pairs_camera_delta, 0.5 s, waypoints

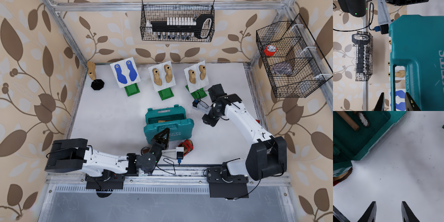R 210 45 895, -15 33 93, 57 -74 35, 34. L 4 93 780, 45 -76 46, 3 53 85, 27. Camera 947, -2 -47 -88

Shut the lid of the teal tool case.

R: position x=-1 y=-1 z=-1 rotation rx=-0.3 ry=-0.4 rz=+0.3 grip=+1 | L: position x=-2 y=+1 z=+2 rotation rx=-0.2 ry=-0.1 rz=-0.8 grip=+1
